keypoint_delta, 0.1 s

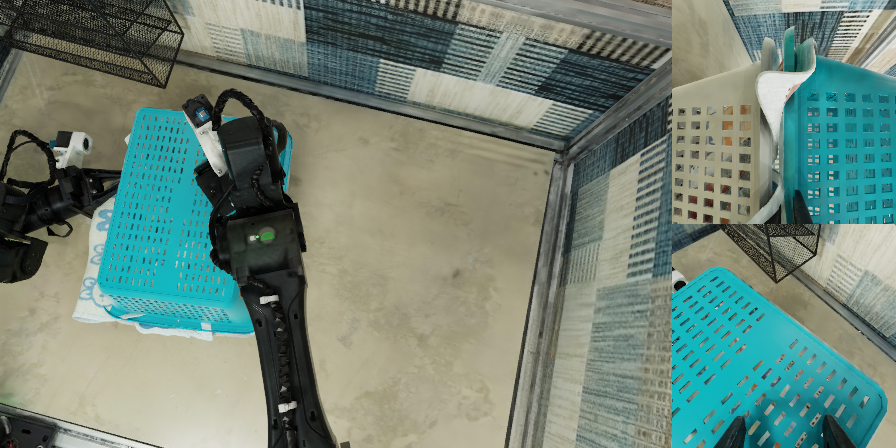R -156 631 246, -44 65 62, 82 2 57, 49. L -347 750 252, 92 3 38, 3 -100 -1, 6. Camera 866, 0 97 23, 100 0 0

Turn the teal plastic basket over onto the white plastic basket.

R502484496498497503506494508 L500488497500508502500495501
